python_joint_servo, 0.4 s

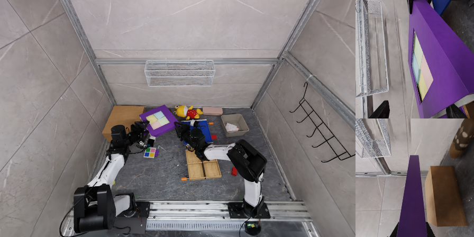R joints 44 113 59 53 5 90, 414 72 199, 78 63 -3, -3 -1 -100, 23. L joints 6 70 37 13 39 102, 371 235 231, 79 -56 -26, -22 13 -97, 64. Camera -122 54 892, 65 1 -76, 1 -100 0
right.servo_j([0.762, 1.979, 1.025, 0.931, 0.085, 1.576])
right.gripper.move(0.023)
left.servo_j([0.099, 1.214, 0.651, 0.220, 0.681, 1.778])
left.gripper.move(0.064)

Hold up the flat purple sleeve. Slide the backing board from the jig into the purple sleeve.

right.servo_j([0.755, 1.979, 1.022, 0.934, 0.067, 1.573])
right.gripper.move(0.000)
left.servo_j([0.135, 1.184, 0.648, 0.189, 0.716, 1.793])
